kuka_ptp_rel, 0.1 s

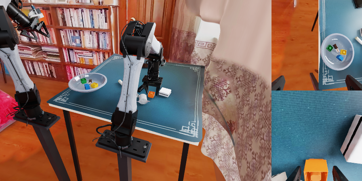R joints -3 113 79 -57 1 -5, 358 -249 25, -1 -1 -100, 3 -100 1, 51. L joints 42 86 105 -89 30 32, 272 359 303, 55 -18 -82, 0 -98 21, 95. Camera -377 -416 515, 79 29 -54, 34 -94 0

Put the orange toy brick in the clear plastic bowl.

R: PTP_REL {A1 0.02, A2 0.16, A3 -0.34, A4 0.18, A5 0.18, A6 0.08}
R: GRIP(45.9)
